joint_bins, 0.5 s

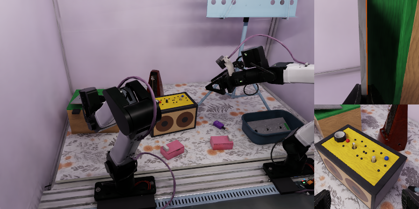R joints 36 61 46 -11 -15 -8, 268 -62 249, 56 71 -43, 79 -62 0, 60. L joints 28 63 17 29 32 100, 325 377 167, 96 -9 -25, -25 4 -97, 4. Camera -568 289 688, 84 -13 -52, -15 -99 1

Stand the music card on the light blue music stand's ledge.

128 128 128 128 128 128 165 128 115 141 102 128 128 0
